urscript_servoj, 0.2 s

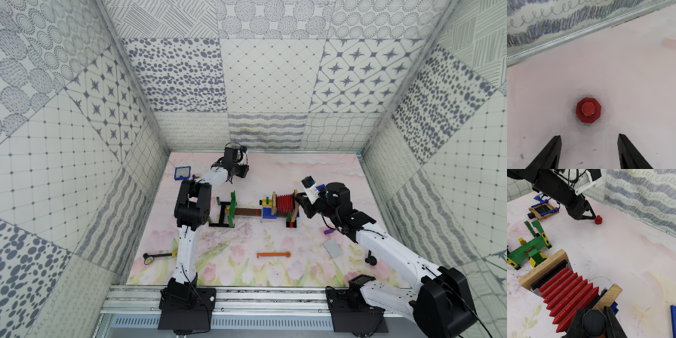R joints 22 69 43 -6 -16 -10, 327 -113 197, 64 58 -51, 67 -74 0, 17. L joints -15 132 100 -12 7 9, 584 129 60, 63 -31 -71, -44 -90 0, 54. Camera -95 65 906, 62 1 -78, 1 -100 0
servoj([0.3879, 1.1999, 0.7544, -0.1067, -0.2840, -0.1789]) # right
rq_move(206) # right
servoj([-0.2546, 2.3097, 1.7483, -0.2162, 0.1190, 0.1514]) # left
rq_move(98) # left

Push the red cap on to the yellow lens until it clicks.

rq_move(255) # right
servoj([-0.2104, 2.3282, 1.7854, -0.2730, 0.2518, 0.2912]) # left
rq_move(97) # left
